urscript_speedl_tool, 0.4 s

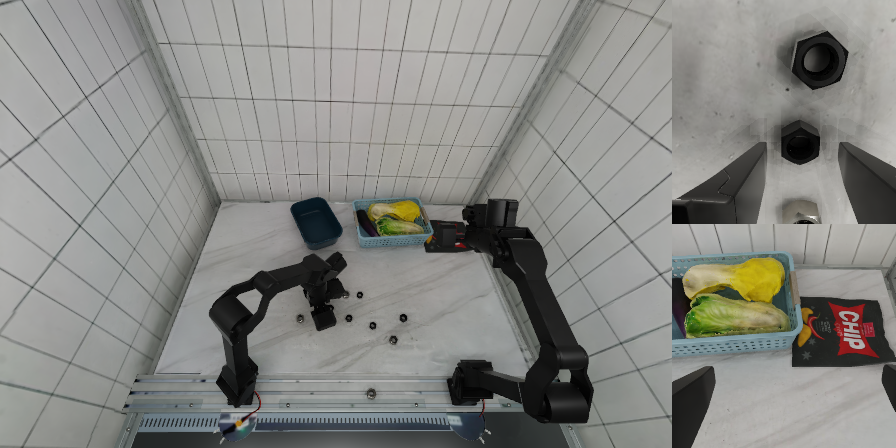R 371 588 494, 0 64 77, 100 -1 1, 86. L -42 854 372, -3 100 -3, 37 -2 -93, 37. Camera 880, 2 75 66, 100 -2 0

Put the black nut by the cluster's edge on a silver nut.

speedl(in_tool([0.000, 0.000, 0.000, 0.00, 0.00, 0.00]), a=5) # right
rq_move(0) # right
speedl(in_tool([0.000, -0.002, 0.024, 0.01, 0.01, 0.03]), a=5) # left
rq_move(181) # left
